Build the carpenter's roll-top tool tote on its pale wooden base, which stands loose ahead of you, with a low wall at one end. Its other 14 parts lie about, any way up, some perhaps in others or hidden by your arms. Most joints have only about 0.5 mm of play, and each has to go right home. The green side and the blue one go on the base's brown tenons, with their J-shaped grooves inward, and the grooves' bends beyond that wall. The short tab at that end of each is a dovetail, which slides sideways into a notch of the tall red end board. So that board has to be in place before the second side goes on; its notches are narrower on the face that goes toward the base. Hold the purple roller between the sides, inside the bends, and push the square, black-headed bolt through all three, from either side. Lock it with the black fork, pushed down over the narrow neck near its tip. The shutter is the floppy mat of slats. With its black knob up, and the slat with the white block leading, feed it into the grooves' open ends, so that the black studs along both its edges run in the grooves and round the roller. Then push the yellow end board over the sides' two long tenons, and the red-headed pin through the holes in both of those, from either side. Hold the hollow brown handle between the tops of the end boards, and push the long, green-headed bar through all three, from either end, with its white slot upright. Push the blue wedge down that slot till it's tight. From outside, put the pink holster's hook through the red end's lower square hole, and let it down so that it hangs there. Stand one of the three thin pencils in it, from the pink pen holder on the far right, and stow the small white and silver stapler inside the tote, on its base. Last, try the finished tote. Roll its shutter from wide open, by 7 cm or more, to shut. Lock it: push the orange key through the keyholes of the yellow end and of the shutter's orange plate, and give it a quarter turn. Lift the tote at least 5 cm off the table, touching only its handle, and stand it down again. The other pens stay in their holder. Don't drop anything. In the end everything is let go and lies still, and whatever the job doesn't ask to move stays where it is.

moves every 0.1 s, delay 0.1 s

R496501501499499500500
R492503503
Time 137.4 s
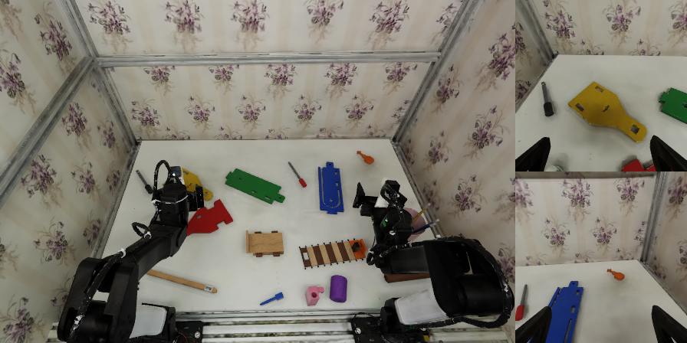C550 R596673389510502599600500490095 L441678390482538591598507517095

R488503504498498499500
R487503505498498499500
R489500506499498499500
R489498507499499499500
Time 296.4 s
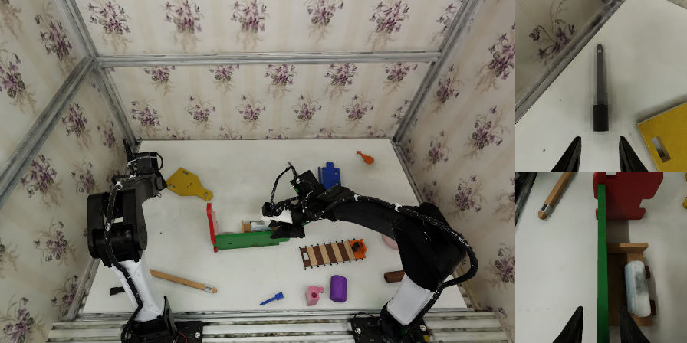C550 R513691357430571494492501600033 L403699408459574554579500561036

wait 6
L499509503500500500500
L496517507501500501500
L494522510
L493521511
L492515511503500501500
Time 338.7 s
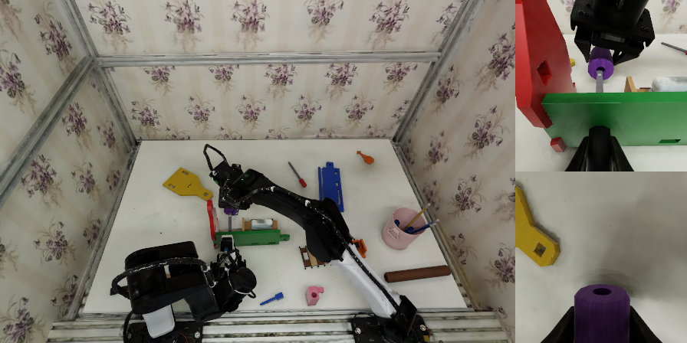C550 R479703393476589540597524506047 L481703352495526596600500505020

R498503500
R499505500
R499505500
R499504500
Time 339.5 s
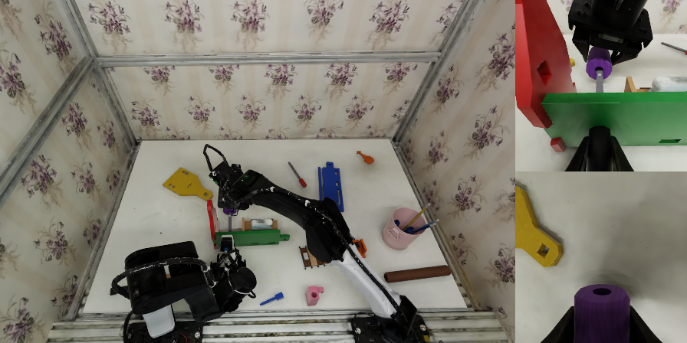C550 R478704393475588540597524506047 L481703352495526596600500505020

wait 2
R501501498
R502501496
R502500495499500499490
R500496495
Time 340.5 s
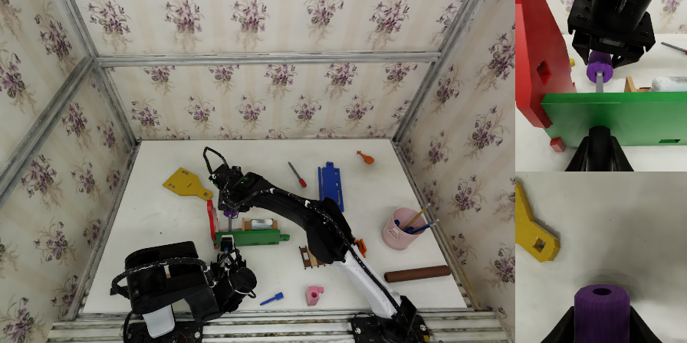C550 R479704390476589540597523506047 L481703352495526596600500505020

R501498492
R501499492
R500499492
R500499494
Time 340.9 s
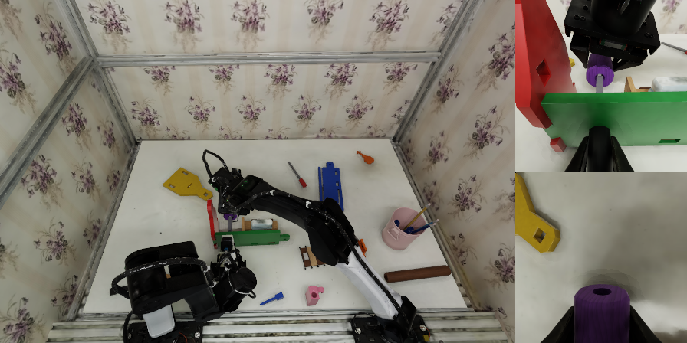C550 R479704387476589539597523506047 L481703352495526596600500505020

R500499497
R500498500
hold
hold
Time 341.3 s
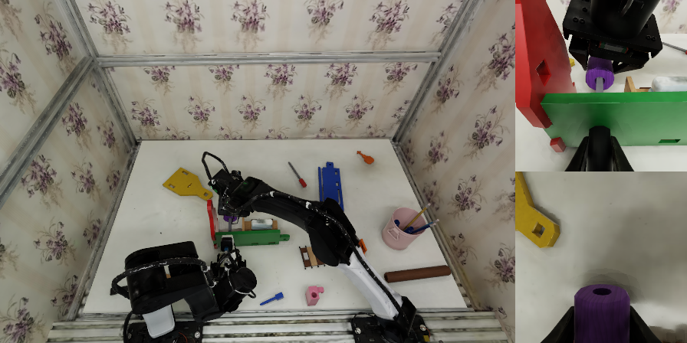C550 R479705386476589540597523506047 L481703352495526596600500505020

R500498501
hold
hold
hold
R500498501
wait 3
R500499495
R499499489
R500499483
R499501480
R500501480499499500490
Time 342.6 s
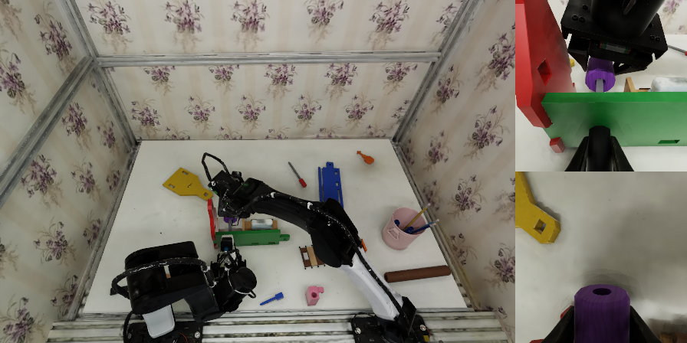C550 R479704384476589540597523505047 L481703353495526597600500505020

R501501484
R502502490
R502503492
R502503493
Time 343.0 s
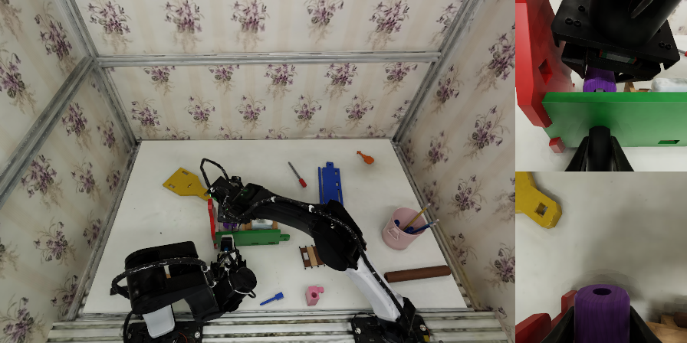C550 R479704379476589539597524506047 L481703353495525597600499505020

R501504492
R500504491
R499504489
R499504488
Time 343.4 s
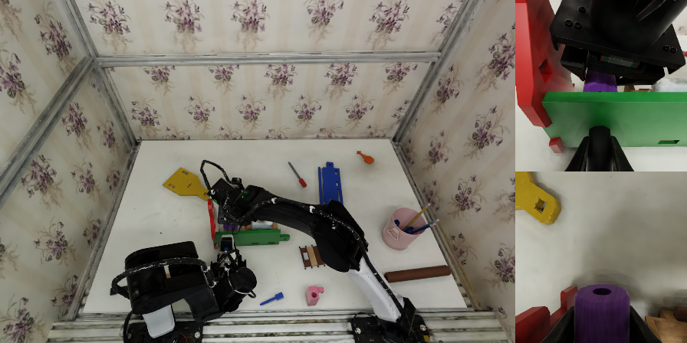C550 R479704377476589539597524506047 L481703353495525597600499505020

R499503489
R500503492
R500502495
R501502496
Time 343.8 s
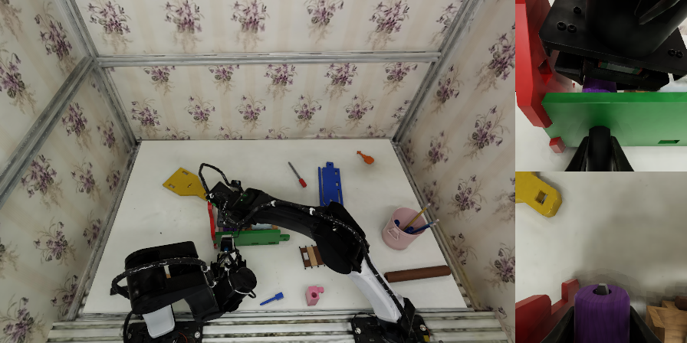C550 R479704375476589539597524506047 L481703353495525597600500505020

R501502497
R502502497
R503502497
R503503497
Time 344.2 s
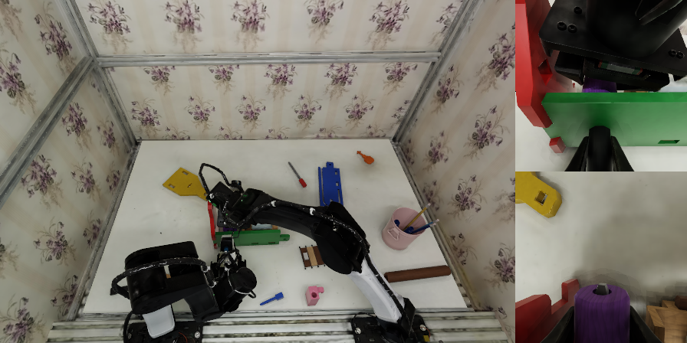C550 R479703375476589540597524506047 L481703353495525597600500505020

R503504497
R502505497
R502504497
R502503497
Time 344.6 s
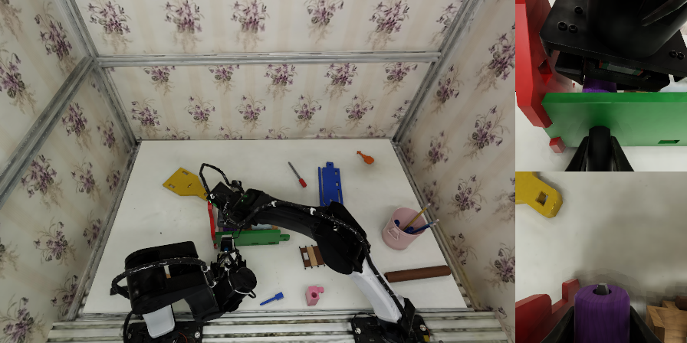C550 R479704375475588540597524506047 L481703353495525597600500505020

R502504497
R502504497
R502504497
R502504497
R502503497
R502503497
R501502498
R500502498
R500502498
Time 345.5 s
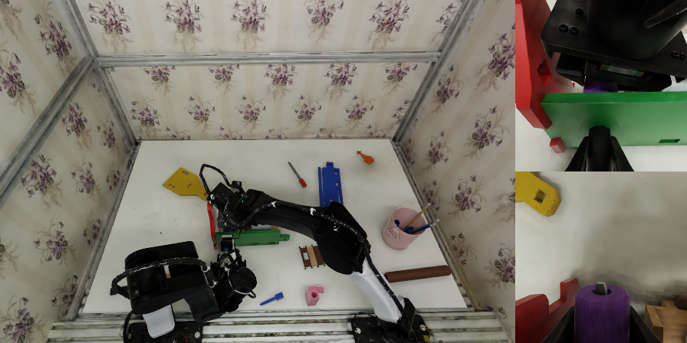C550 R480704375476589540597524506047 L481703352495526597600500505020

R500501498
R500502498
R501501499
hold
hold
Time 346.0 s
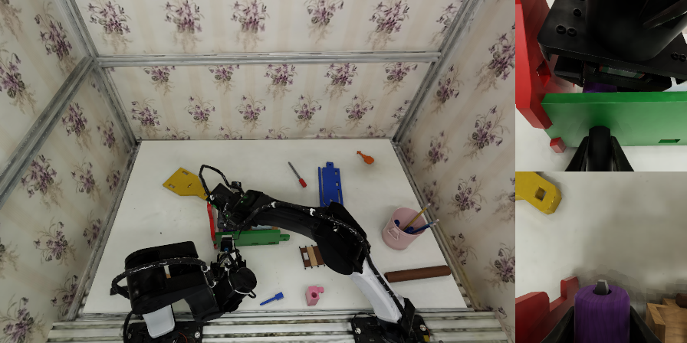C550 R479704374476589539597524506047 L481703352495526596600500505020

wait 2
R501501501499501500514
R501501501499501500508
R500501500499500500505
R501503499
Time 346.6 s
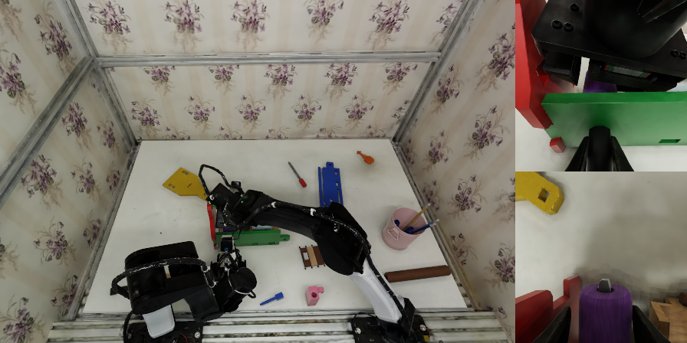C550 R479704374475589539597524506055 L481703352495526596600500505020

R500502500
R500502500
R499502499
R499502499
R499502499
R500498501
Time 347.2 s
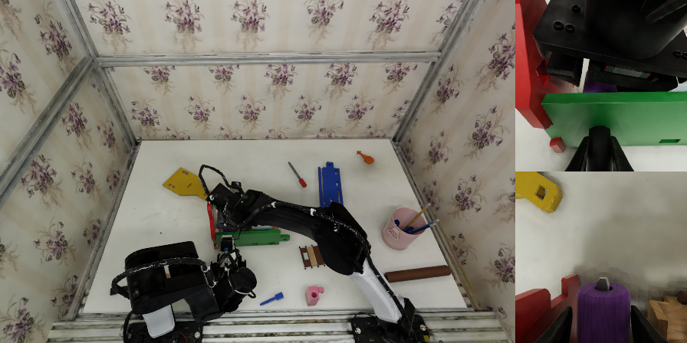C550 R479704373476589539597524506054 L481703352495526596600500505020

R501494501
R501490502
R501487504
R501484505
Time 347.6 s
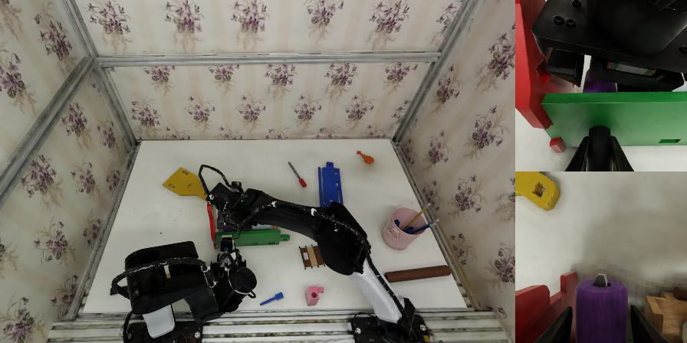C550 R480702373477590537597523506054 L481703352495526596600500505020

R501482505
R502481506
R502479506
R502477507
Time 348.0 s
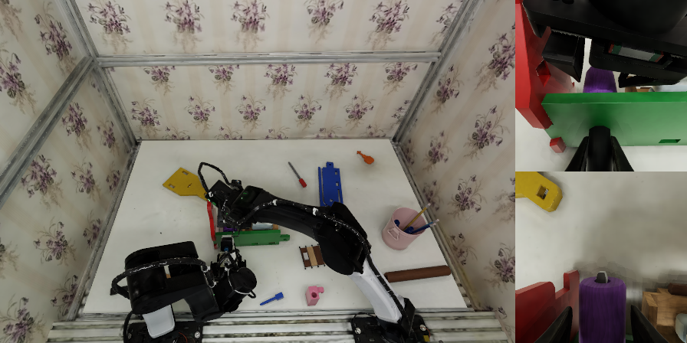C550 R480700373477590537597522506054 L481703352495526596600500505020

R502477506
R503476507 L500500500501499500530
R503475507 L500500500501499500530
R507478512502500502500 L500500497500500500521
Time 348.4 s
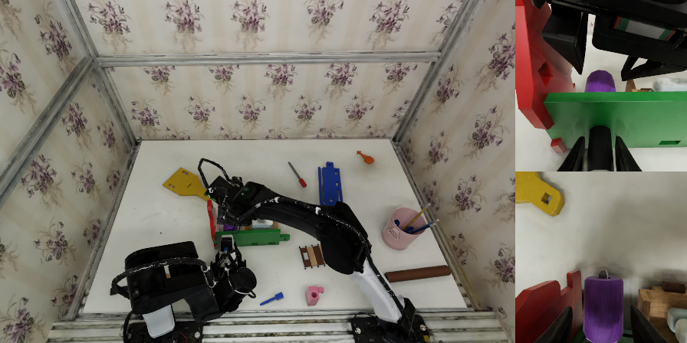C550 R481697374478590537597522505054 L480702353494524597600499506048

R511483517502500501500 L501502492
R520487526502501499500 L502502489
R527490532502501498500 L500502488
R524491529 L498503491498500503500
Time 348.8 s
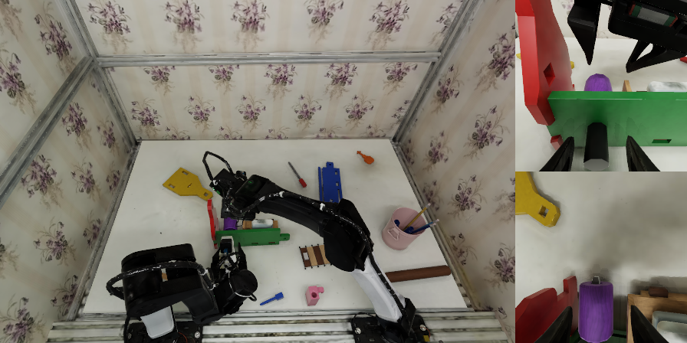C550 R485695378479591537598521503054 L482701351496523597600497505049

R526494528502500498500 L497505491498500504500
R526494528501499498500 L497505491497500504500
R529494529501499497500 L498504491498500504500
R522494523 L498503494498500503500
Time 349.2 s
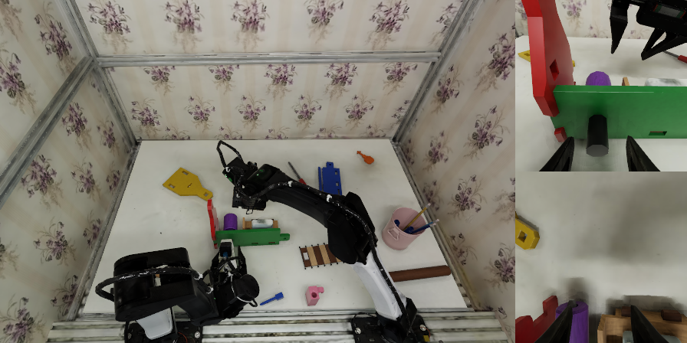C550 R494695387483591537598518500054 L481701348496524597600497505049

R524495523501498498500 L499503494498500503500
R526498523501498497500 L499503493498500503500
R531499526500498497500 L500502491498500503500
R524498521 L500502493498500503500
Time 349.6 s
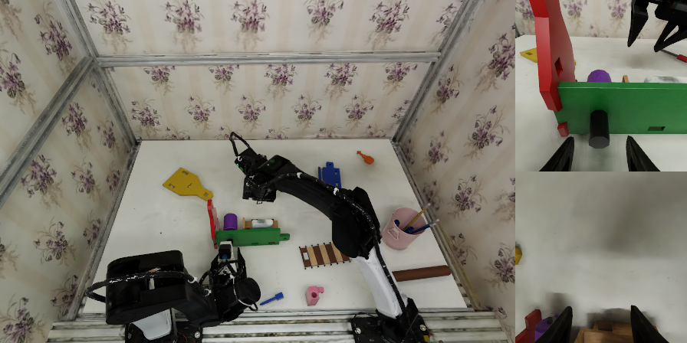C550 R504694395487592536599515498054 L482700346496524597600496505049

R526498522501499497500 L498503493498500504500
R527499521500499497500 L497503492498499504500
R532500524500499497500 L498502491498500504500
R524501518 L498501493499500504500
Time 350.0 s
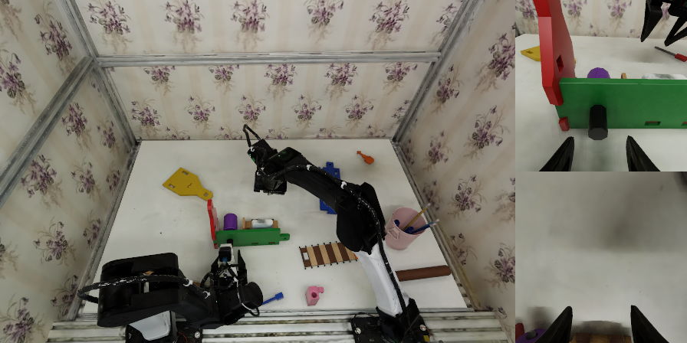C550 R513693401490593536599512497054 L482700344496524597600496505049

R529504519499499497540 L496502496499499505500
R531504518499498497540 L496503498499499505500
R535505521498498496522 L498503498499500504500
R527504517499498497500 L499503498499500504500
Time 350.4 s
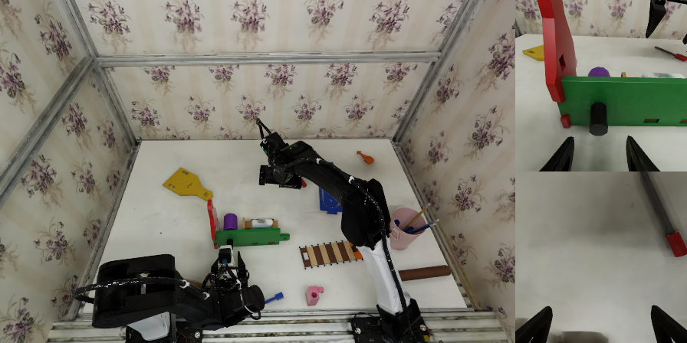C550 R523693407493594534599510495094 L482700343495524597600496506049

R529505517499499497500 L499503498499500504500
R531510515498498497500 L499502499499500503500
R537511516497499496500 L499502500
R528511512497499497500 L499502500
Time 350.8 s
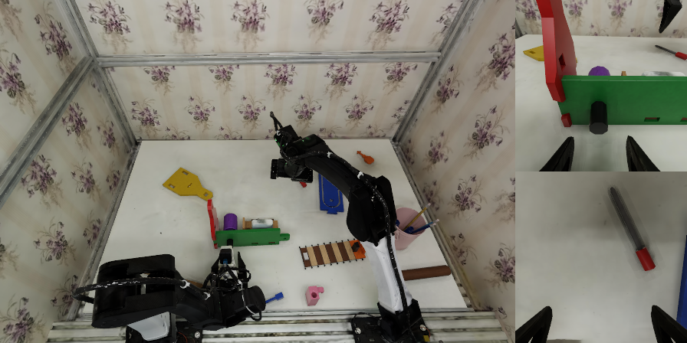C550 R532692412495594534599508494094 L482700343495525597600498506049

R532511512497499497500
R533511512497498497500
R538512514496498497500
R529511511497498497500
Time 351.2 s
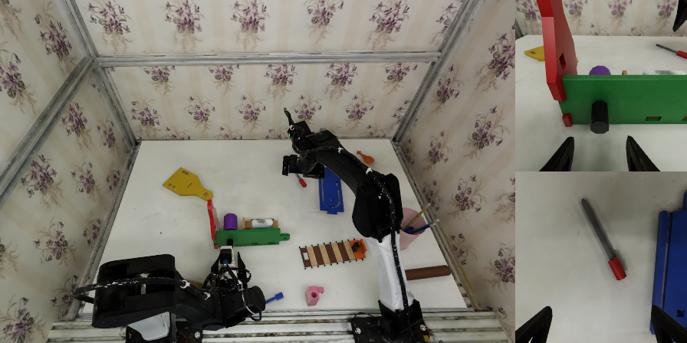C550 R543692415497595532599506492094 L481700343495525597600499506049

R532512511497499497500
R533514509496498497500
R539515509495499497500
R529514507496498498500
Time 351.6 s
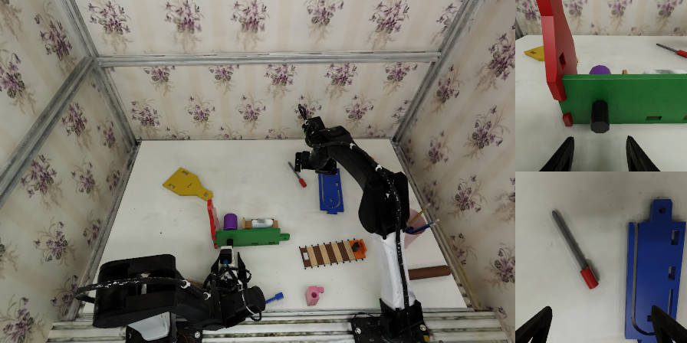C550 R555692419500595531599503490094 L481700343494525597600499506049

R530514507496499498500
R527514505496498498500
R526514505496498498500
R522514504497498498500
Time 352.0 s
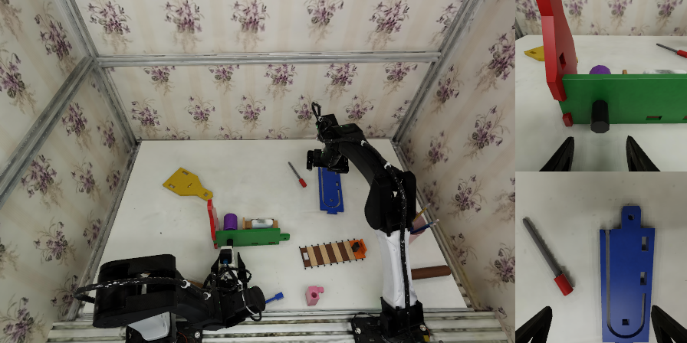C550 R565692420502596529599501488094 L481700343494525597600499506049

R521514505497498499500
R514514503497498499500
R509517503497498499500
R506519503497498499500
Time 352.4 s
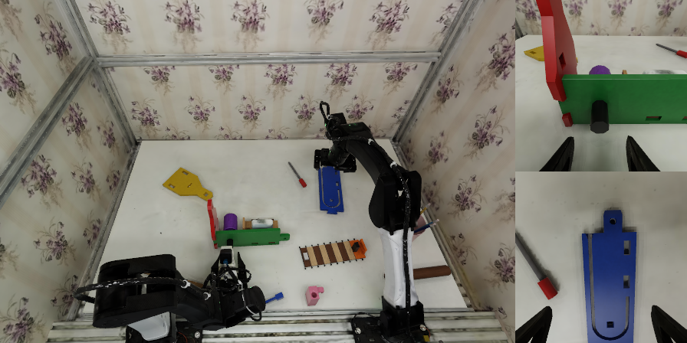C550 R570692421503596528599500488094 L481700343495525597600499506049

R506521504497498500500
R508522504498498500500
R509522505
R509522505
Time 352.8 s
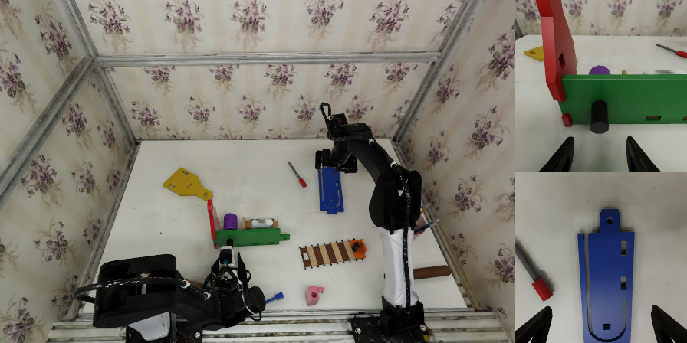C550 R572694421503596527599500488094 L481700343495525597600499506050

R506521504
R504520503
R502519502
R501518502
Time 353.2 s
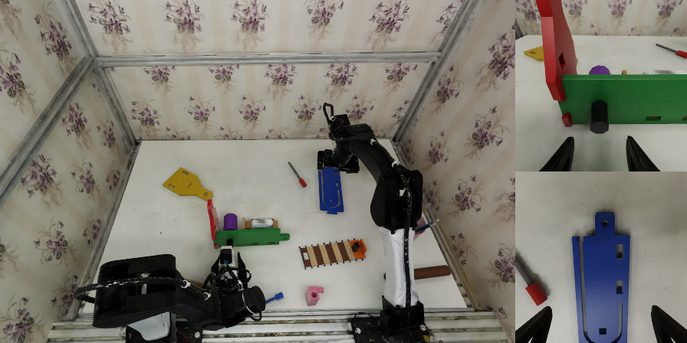C550 R573695422503596527599500488094 L481700343495525597600499506050

R501517502
R501517502
R502517501
R502513500
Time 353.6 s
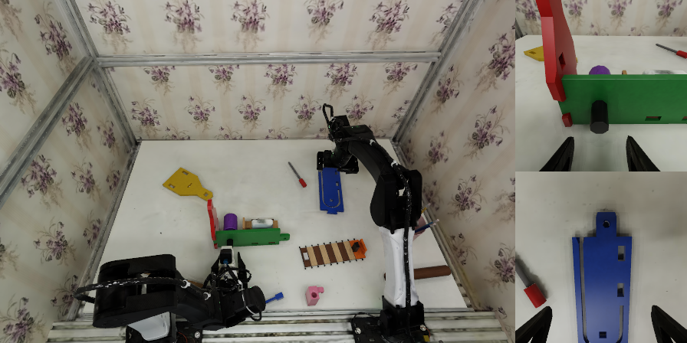C550 R573697422503596527599500489094 L481700343495525597600499506050

R501506500
hold
R499498501
R499498500
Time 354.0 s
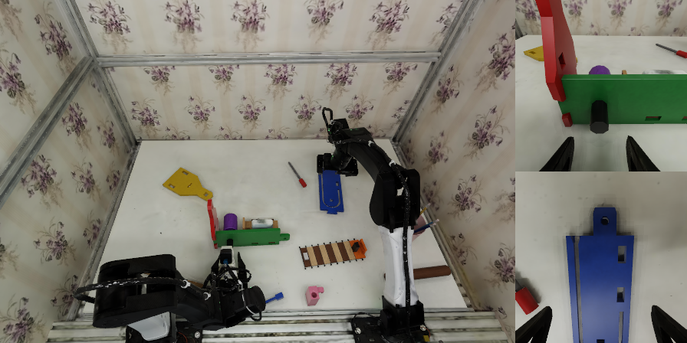C550 R574700422503597526599500490094 L481700343495525597600499506050

R499498500
R500498500
R500498500
R500498500
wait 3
R500507502
R500516504
R500523505
R500530505
R500532504
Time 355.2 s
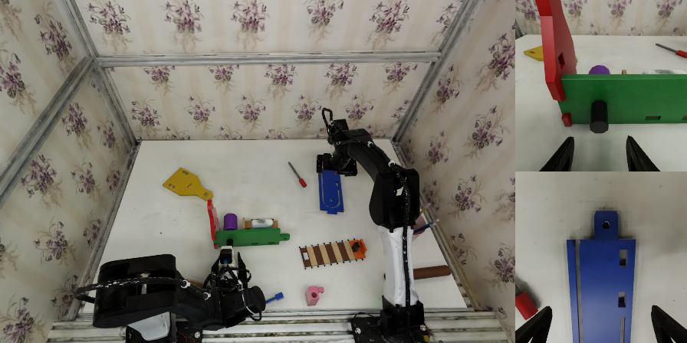C550 R573702423503596527599500490094 L481700343495525597600499506050

R500529505
R501524505
R501520505
R501515504
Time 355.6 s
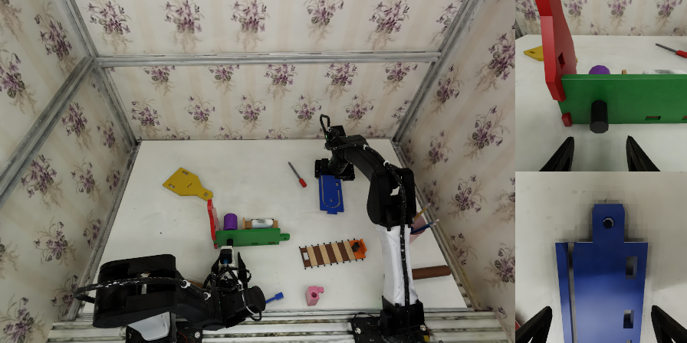C550 R573709424503597526599500490094 L481700343495525597600499506050

R501511502
R501509501
R501508500
R502508500
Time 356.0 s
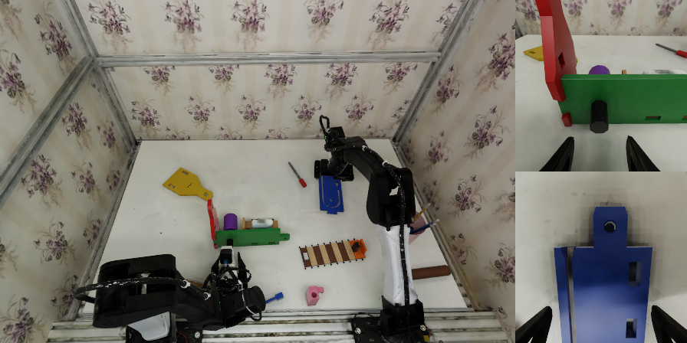C550 R573710425503596527599500490094 L481700343495525597600499506050

R502508499
R501508499
R501506499
R501503500499501500477
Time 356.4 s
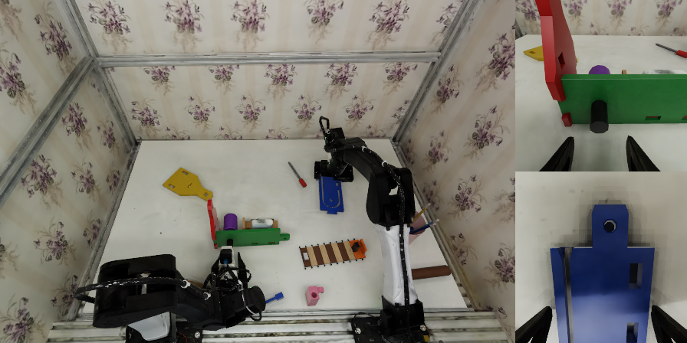C550 R573712425503597526599500490094 L481700343495525597600499506050

R501500500499500500477
R500499500500500500487
R500499500500500500488
R500499500500500500488
R501499500
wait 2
R500492500
R501484500
R501477500
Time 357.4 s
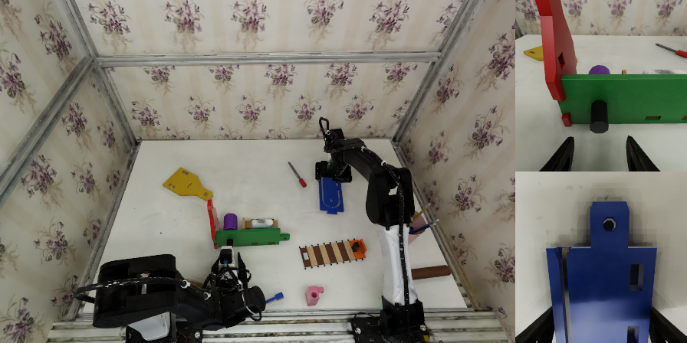C550 R574712424503597525599500490084 L481700343495525597600499506050

R500470502
R498474502
R498482501
R498489499
